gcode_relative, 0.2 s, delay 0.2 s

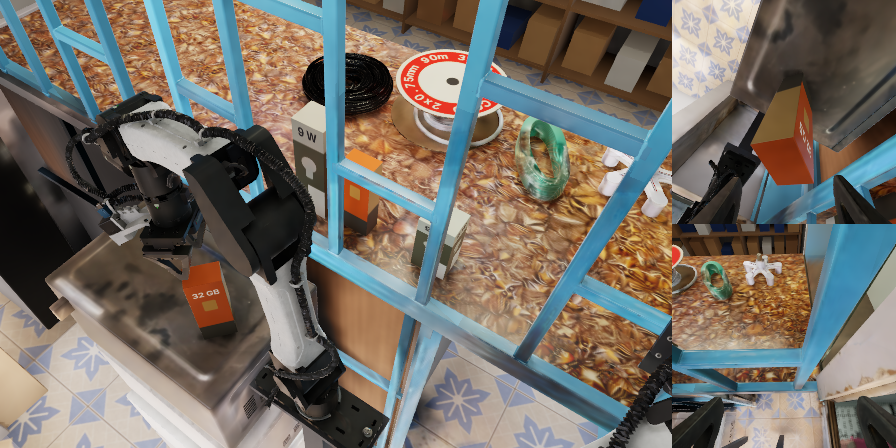R 188 -218 325, 83 -2 -55, -2 -100 0, 94. L 34 440 155, -9 -17 -98, 86 48 -16, 66. Camera -231 -22 828, 52 36 -78, 57 -82 0

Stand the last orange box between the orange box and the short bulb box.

T2 G91 G1 X0.7 Y-3.7 Z-0.1 A0.8 B-0.4 C3.1 S65.7
